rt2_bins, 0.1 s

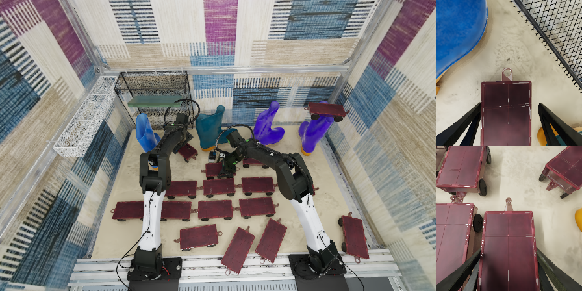R 415 54 40, -3 64 -77, 100 5 0, 75. L 581 264 50, 44 19 -88, 69 -70 19, 86. Camera -114 57 879, 63 0 -78, -2 -100 -2

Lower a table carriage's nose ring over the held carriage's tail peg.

0 128 128 128 128 128 128 79 128 128 127 128 128 127 70
